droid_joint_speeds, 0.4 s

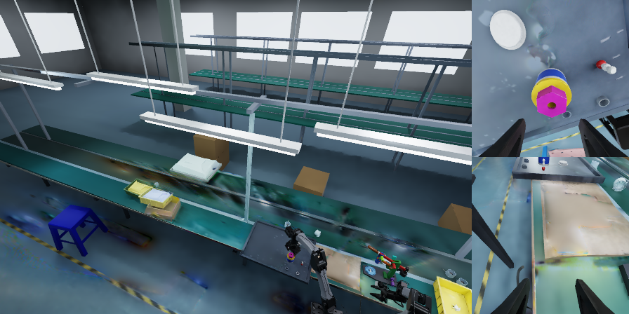R joints -16 81 29 -33 -60 -95, 223 -105 75, 27 83 -49, 96 -24 14, 53. L joints 42 126 118 -81 2 76, 323 486 123, 2 0 -100, -57 -82 -1, 62. Camera -861 589 1754, 80 25 -54, 30 -95 0

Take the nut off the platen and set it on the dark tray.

[0.00, 0.00, 0.00, 0.00, 0.00, 0.00, 0.41, 0.01, -0.01, -0.14, 0.13, 0.00, -0.01, 0.32]
